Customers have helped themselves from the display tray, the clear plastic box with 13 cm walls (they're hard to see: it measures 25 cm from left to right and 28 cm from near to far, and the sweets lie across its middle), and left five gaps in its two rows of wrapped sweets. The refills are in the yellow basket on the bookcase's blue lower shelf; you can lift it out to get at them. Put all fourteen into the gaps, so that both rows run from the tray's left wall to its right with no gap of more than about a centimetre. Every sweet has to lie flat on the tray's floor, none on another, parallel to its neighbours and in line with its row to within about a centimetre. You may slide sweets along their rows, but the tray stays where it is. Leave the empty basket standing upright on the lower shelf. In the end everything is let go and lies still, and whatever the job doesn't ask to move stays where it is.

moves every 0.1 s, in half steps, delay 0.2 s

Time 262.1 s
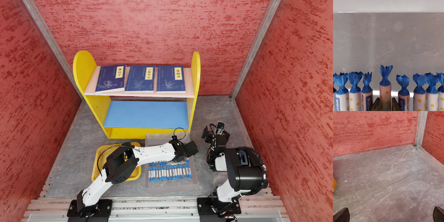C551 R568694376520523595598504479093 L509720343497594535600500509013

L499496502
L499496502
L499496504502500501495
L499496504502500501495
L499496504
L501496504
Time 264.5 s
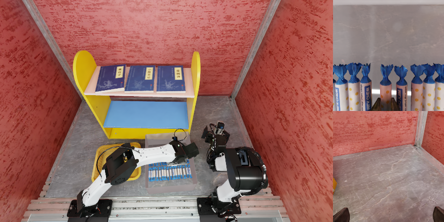C551 R568694376520523595598504479093 L509719341497594535600500508011

hold
hold
L497500501
L496500501
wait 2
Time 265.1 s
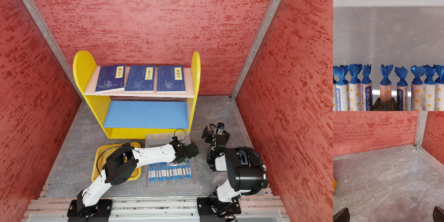C551 R568694376520523595598504479093 L509719341497593536600500509011

hold
hold
hold
hold
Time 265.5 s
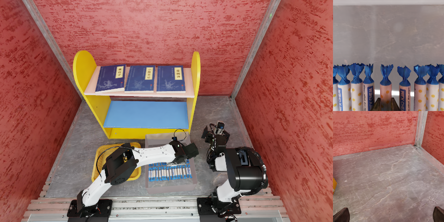C551 R568694376520523595598504479093 L509719341496593535600501509011

hold
hold
hold
L504496501501500498508
L504492501501500498508
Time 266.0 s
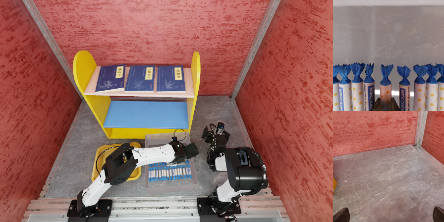C551 R568694376520523595598504479093 L509719341496593535600501509011

L504464501501500496506
L504436501502500494500
L506394495501504498500
L507362490501508503500
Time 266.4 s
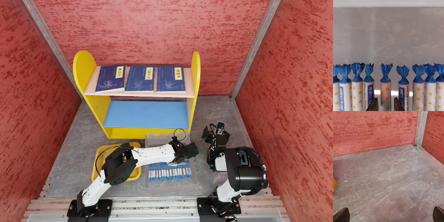C551 R568694376520523595598504479093 L509718341497593536600500509018

L490352465501520509500
L461362436503532518500
L427390410504542526500
L417408405506548529500
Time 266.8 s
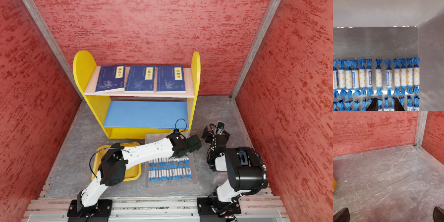C551 R568694376520523595598504479093 L511697340502592538600496504018

L410444418507546531500
L418464435508542530500
L431482451508536528500
L432492458508536528500
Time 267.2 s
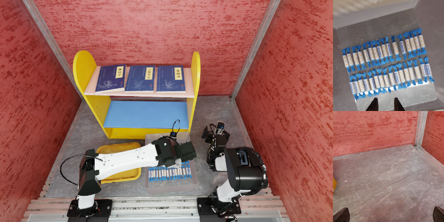C551 R568694376520523595598504479093 L500680325503591541598505482018

L430494457508538528500
L434496463509534526500
L434496465509534526500
L430502468511536526500
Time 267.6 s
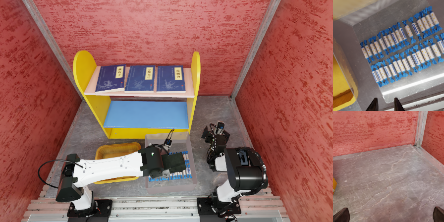C551 R568694376520523595598504479093 L488677317501590544592516465018

L437510474509532526500
L432514477510532528500
L431516479512534529500
L440518483510530528500
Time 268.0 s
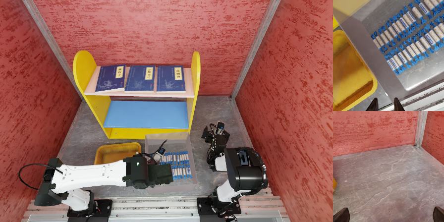C551 R568694376520523595598504479093 L478677311501588548583526451018

L438520485510532528500
L435524488511534531500
L443526488510528528500
L442526492512530529500
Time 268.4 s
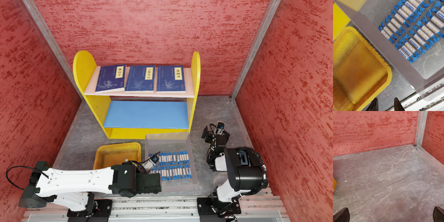C551 R568694376520523595598504479093 L467679307499586552571537440018

L439530495513532531500
L446528498512528529500
L446528500513528531500
L442532503515532534500
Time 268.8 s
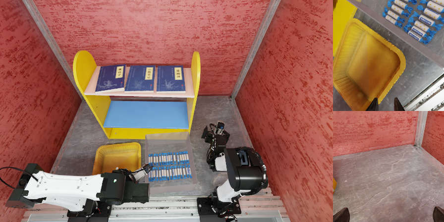C551 R568694376520523595598504479093 L456683305497583556556548432018

L451530502511526531500
L452528506511526531500
L460524508513524527500
L454528507513524531500
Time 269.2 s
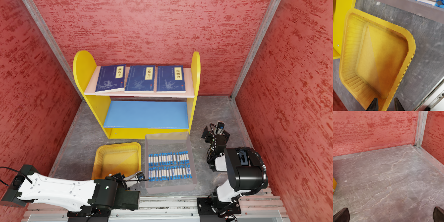C551 R568694376520523595598504479093 L447688304495580560539557428018

L471518506511518524500
L479514508511514520500
L479514508511512520500
L477518507509512519500
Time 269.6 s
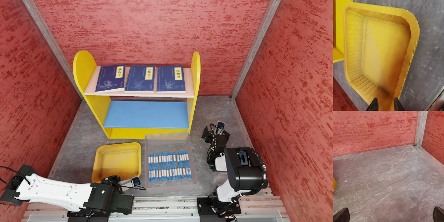C551 R568694376520523595598504479093 L441692304494576564526563427018

L481516507507512519500
L485512508507510517500
L487512507508510515500
L487512507508510515500
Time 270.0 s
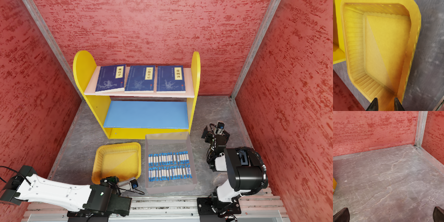C551 R568694376520523595598504479093 L437694305493574566518566428018

L486512506508510515500
L490508505507506513500
L494504505505504510500
L499500504503502509500
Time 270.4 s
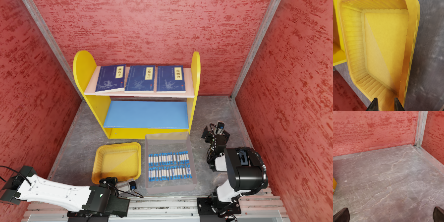C551 R568694376520523595598504479093 L435696305493573568513568428018

L499500504503502509500
L497500503503502509500
L497524501503502509523
L497544501504504508523
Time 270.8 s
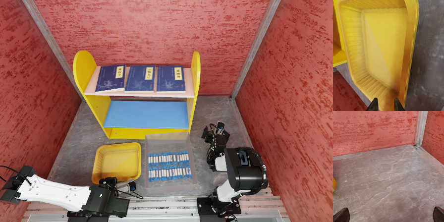C551 R568694376520523595598504479093 L435696306493573568511569428018

L496554501505504506512
L503540499
L509530505
L510526509
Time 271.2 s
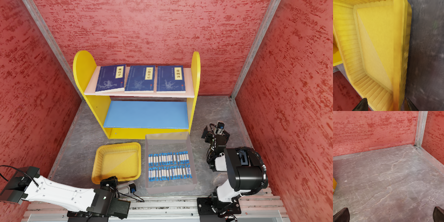C551 R568694376520523595598504479093 L433702306490571570506570429041

L505526512
L503520509
L503516509
L503514511
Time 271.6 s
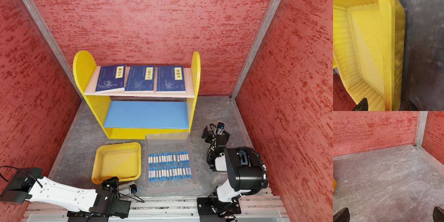C551 R568694376520523595598504479093 L434706307492571570507570429041

L500516515
L500516515
L500514513
L501508509
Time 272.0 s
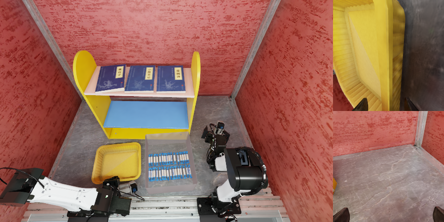C551 R568694376520523595598504479093 L434709308492571570508570429041

L505504506
L503502505
hold
hold
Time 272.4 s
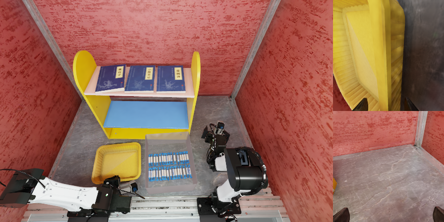C551 R568694376520523595598504479093 L434710309492571570507571429041

hold
hold
L497500501499498502465
L500500500499498502465
